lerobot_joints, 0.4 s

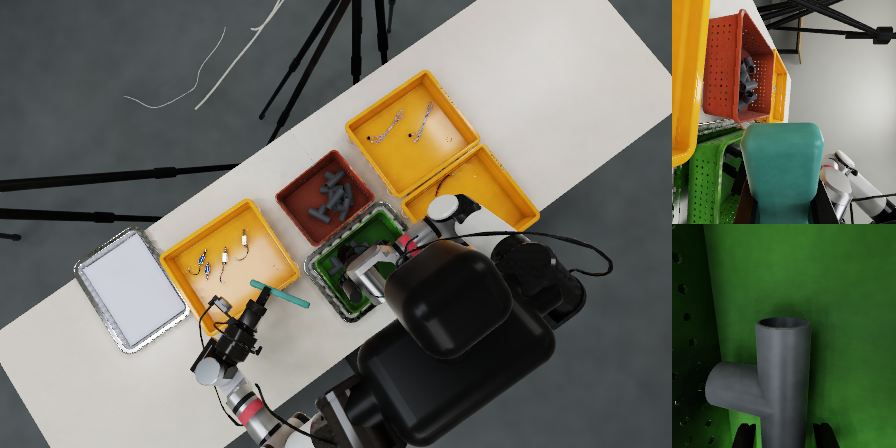R joints -62 -15 79 -93 -19 85 92, 237 24 23, 28 -3 -96, -96 -5 -28, 31. L joints -5 45 14 -80 129 78 105, 299 278 198, 56 -81 -17, 9 -15 98, 28. Camera 244 81 1271, 9 -6 -99, -58 -81 0
{"right_j1.pos": -61.7, "right_j2.pos": -15.5, "right_j3.pos": 79.0, "right_j4.pos": -93.4, "right_j5.pos": -19.1, "right_j6.pos": 85.0, "right_j7.pos": 92.5, "right_grip.pos": 72, "left_j1.pos": -5.1, "left_j2.pos": 44.7, "left_j3.pos": 13.6, "left_j4.pos": -80.2, "left_j5.pos": 128.6, "left_j6.pos": 78.0, "left_j7.pos": 104.7, "left_grip.pos": 66}

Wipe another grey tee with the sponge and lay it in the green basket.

{"right_j1.pos": -62.6, "right_j2.pos": -16.4, "right_j3.pos": 77.9, "right_j4.pos": -97.4, "right_j5.pos": -20.1, "right_j6.pos": 88.2, "right_j7.pos": 92.5, "right_grip.pos": 70, "left_j1.pos": -5.1, "left_j2.pos": 44.7, "left_j3.pos": 13.6, "left_j4.pos": -80.2, "left_j5.pos": 128.6, "left_j6.pos": 78.0, "left_j7.pos": 104.7, "left_grip.pos": 0}
